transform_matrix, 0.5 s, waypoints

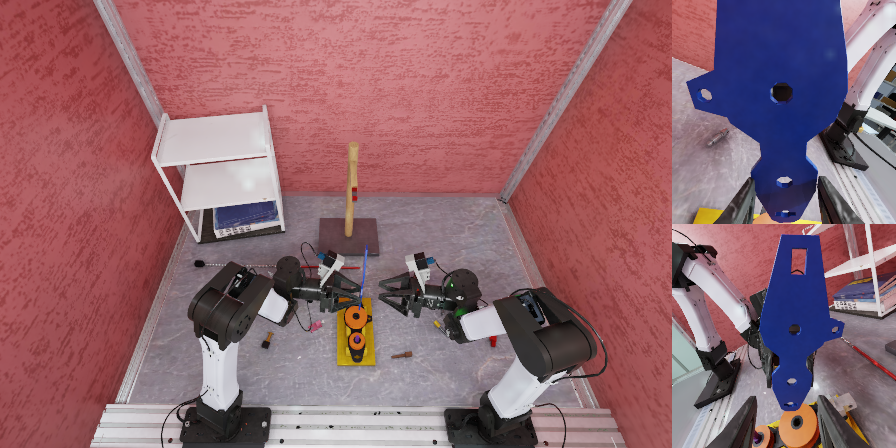R 270 -65 167, 14 99 0, 90 -13 -41, 46. L 274 1 142, -10 -99 -1, -90 9 42, 45. Camera -116 57 901, 63 0 -77, 1 -100 1
right matrix: 0.406 0.903 0.137 0.270 -0.052 -0.126 0.991 -0.065 0.912 -0.410 -0.004 0.167; gripper: 0.046
left matrix: 0.419 -0.903 -0.101 0.274 -0.051 0.088 -0.995 0.001 0.907 0.422 -0.009 0.142; gripper: 0.045

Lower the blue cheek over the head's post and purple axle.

right matrix: 0.408 0.903 0.137 0.270 -0.052 -0.127 0.991 -0.065 0.912 -0.411 -0.005 0.167
left matrix: 0.388 -0.914 -0.123 0.270 -0.048 0.114 -0.992 0.000 0.921 0.391 0.000 0.140; gripper: 0.035
